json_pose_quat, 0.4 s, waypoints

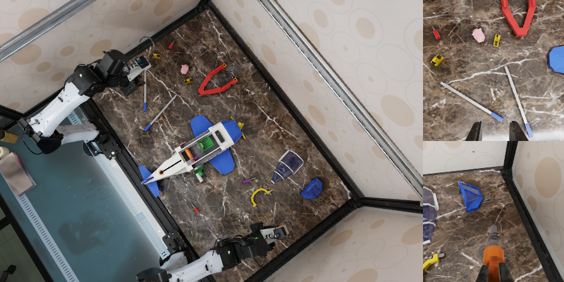R 369 -423 190, 81 -24 -53, -25 -97 5, 9. L 279 322 263, 53 -5 -85, -9 -100 0, 24. Camera 262 -157 1346, 9 12 -99, 81 -59 0
{"right": {"position": [0.369, -0.423, 0.190], "rotation": [0.084, 0.869, -0.098, 0.478], "gripper": 0.009}, "left": {"position": [0.279, 0.322, 0.263], "rotation": [0.012, 0.961, -0.041, 0.274], "gripper": 0.024}}

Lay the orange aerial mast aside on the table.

{"right": {"position": [0.380, -0.431, 0.094], "rotation": [0.079, 0.827, -0.125, 0.542], "gripper": 0.004}, "left": {"position": [0.278, 0.322, 0.263], "gripper": 0.023}}
